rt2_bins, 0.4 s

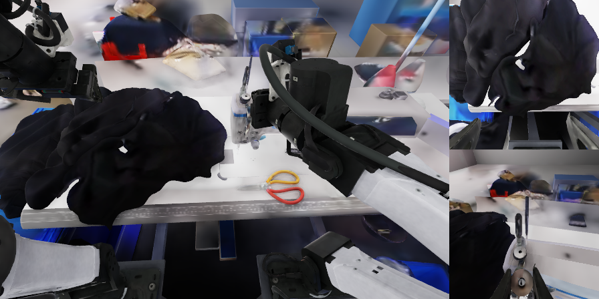R 306 -110 288, 94 22 -27, 22 -97 -3, 20. L 278 262 310, 45 1 -89, -1 -100 -1, 92. Camera -80 -9 565, 64 -5 -76, -5 -100 2

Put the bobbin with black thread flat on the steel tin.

0 96 62 100 126 136 84 213 128 128 128 128 128 128 0
